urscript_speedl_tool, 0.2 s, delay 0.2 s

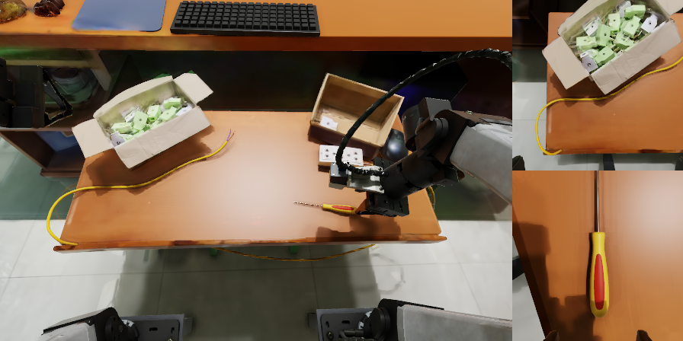R 229 496 195, -24 97 3, 18 1 98, 48. L -281 247 214, -1 87 50, 100 0 2, 93. Camera 572, 2 88 47, 100 -2 0

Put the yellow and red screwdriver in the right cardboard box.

speedl(in_tool([0.004, 0.006, 0.056, -0.01, 0.00, -0.06]), a=5) # right
rq_move(123) # right
speedl(in_tool([0.000, 0.000, 0.000, 0.00, 0.00, 0.00]), a=5) # left
rq_move(0) # left
